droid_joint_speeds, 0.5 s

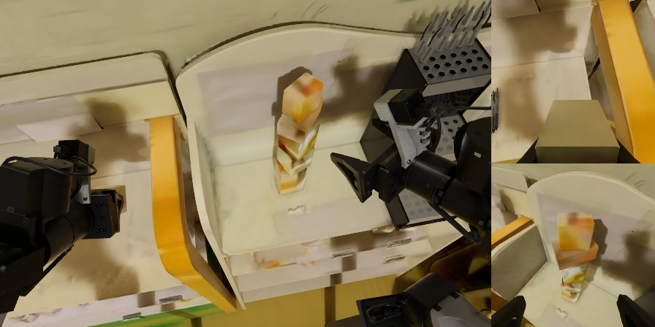R joints 22 42 61 -39 -8 -5, 237 -186 352, 80 47 -36, 51 -86 3, 91. L joints -23 56 69 -66 -9 -14, 239 242 268, 61 -7 -79, -11 -99 1, 49. Camera -7 1 777, 48 -2 -88, -14 -99 -5

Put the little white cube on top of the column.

[0.01, -0.28, -0.32, 0.22, 0.04, 0.03, 0.00, -0.44, 0.23, 0.22, 0.67, 0.01, 0.21, 0.73]
